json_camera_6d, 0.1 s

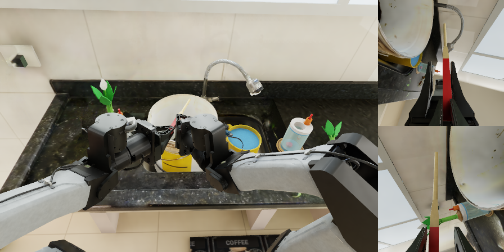R -27 -10 664, -41 -47 78, -7 87 49, 36. L -51 12 608, 65 -35 68, 7 -86 -51, 10. Camera 702, 4 -70 -71
{"right": {"position": [-0.027, -0.010, 0.664], "rotation": [0.908, -0.153, 0.391, -0.066, 0.868, 0.492], "gripper": 0.036}, "left": {"position": [-0.051, 0.012, 0.608], "rotation": [-0.759, -0.373, 0.534, 0.067, -0.860, -0.506], "gripper": 0.010}}

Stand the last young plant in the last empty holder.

{"right": {"position": [-0.007, -0.006, 0.656], "rotation": [0.916, -0.140, 0.377, -0.073, 0.864, 0.499], "gripper": 0.036}, "left": {"position": [-0.051, 0.014, 0.608], "rotation": [-0.759, -0.370, 0.535, 0.071, -0.865, -0.498], "gripper": 0.000}}
